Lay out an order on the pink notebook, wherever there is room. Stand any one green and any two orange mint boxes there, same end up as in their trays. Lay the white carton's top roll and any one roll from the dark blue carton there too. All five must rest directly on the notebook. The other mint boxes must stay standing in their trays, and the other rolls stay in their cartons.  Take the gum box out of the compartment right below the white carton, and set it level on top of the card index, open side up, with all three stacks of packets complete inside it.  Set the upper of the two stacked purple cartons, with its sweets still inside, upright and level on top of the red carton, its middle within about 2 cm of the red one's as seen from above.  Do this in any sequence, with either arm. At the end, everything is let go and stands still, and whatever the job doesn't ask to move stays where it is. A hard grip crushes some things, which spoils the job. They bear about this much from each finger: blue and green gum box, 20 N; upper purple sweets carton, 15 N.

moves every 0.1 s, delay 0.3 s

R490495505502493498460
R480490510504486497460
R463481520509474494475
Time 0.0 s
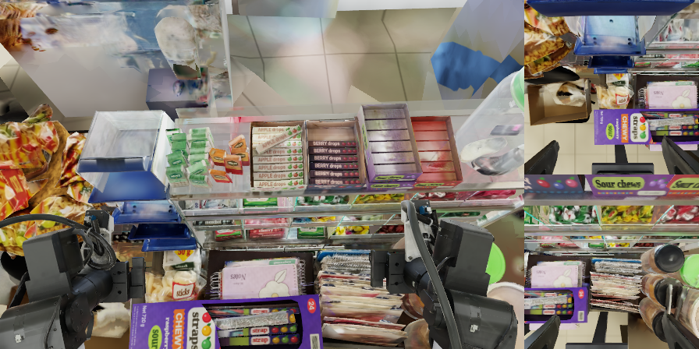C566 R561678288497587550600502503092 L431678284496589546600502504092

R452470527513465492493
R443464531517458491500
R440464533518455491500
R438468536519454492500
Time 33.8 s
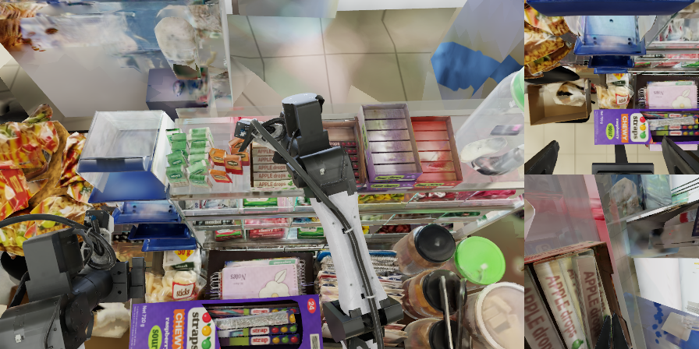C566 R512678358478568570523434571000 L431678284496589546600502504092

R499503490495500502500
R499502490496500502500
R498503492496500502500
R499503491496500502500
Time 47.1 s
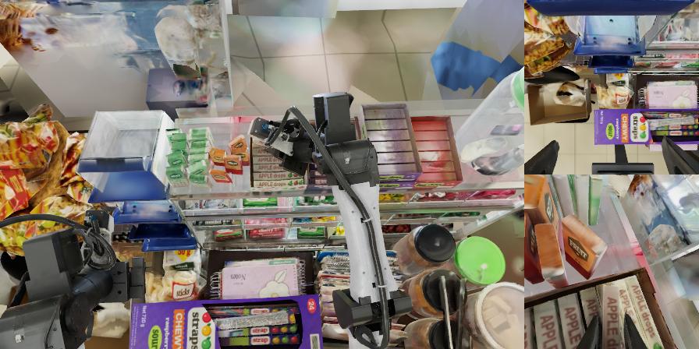C566 R503681349435563542530470591021 L431678284496589546600502504092

R501503500499501499507
R501503501
R501503500
R501503499
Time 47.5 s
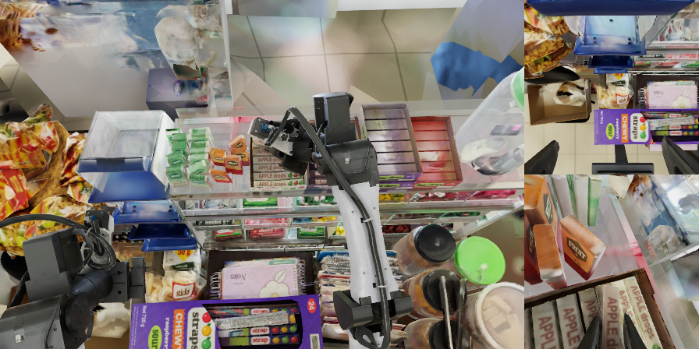C566 R503681349435563542530470591020 L431678284496589546600502504092

R501503500
R501503500
R501503500
R501503500
R501504499
R501498497500500499500
R501492495501500499500
R502481492504500500500
R502471489507500500500
R503459483509500501500
R504447477512500501500
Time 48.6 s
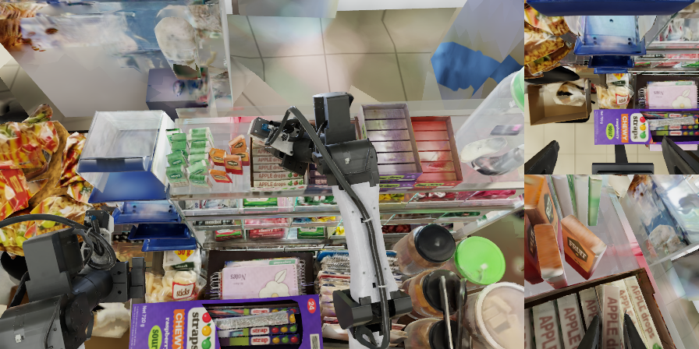C566 R503681349435564542530471591020 L431678284496589546600502504092

R503447478512500502500
R502449481512499503500
R501453484511499503500
R499457485511499503500
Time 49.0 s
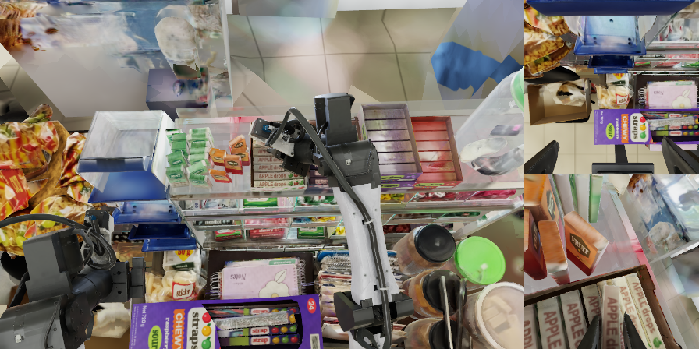C566 R504680348437565543530470590020 L431678284496589546600502504092

R499457486511499503500
R500457486511499503500
R500460487510499503500
R500468490508499503500
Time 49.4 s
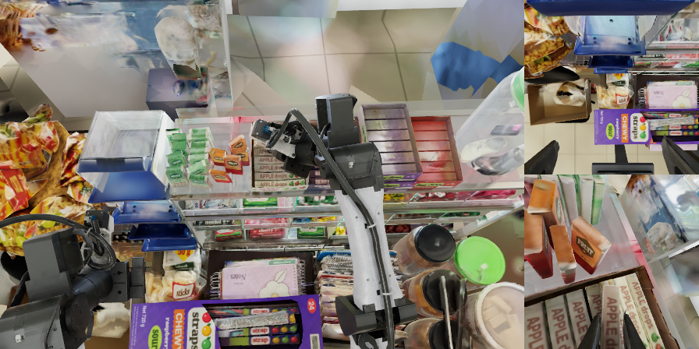C566 R505678347437564544531469590020 L431678284496589546600502504092

R499482494504499502500
R498496499
R497503502
R498506503
